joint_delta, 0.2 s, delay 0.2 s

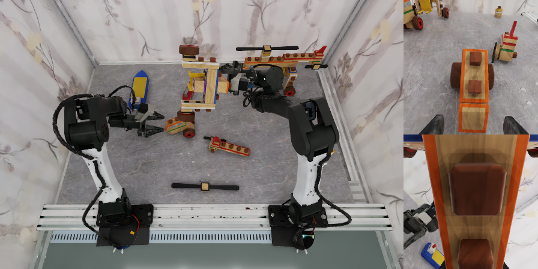R joints 21 118 75 83 -73 -17, 382 -5 308, -10 98 18, 59 -9 80, 31. L joints 7 124 72 -57 75 107, 348 196 73, 7 -96 -26, -100 -8 3, 57. Camera -127 9 879, 47 2 -88, 1 -100 -2

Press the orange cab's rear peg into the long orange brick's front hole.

R500500500500500500469 L460458436688509348501
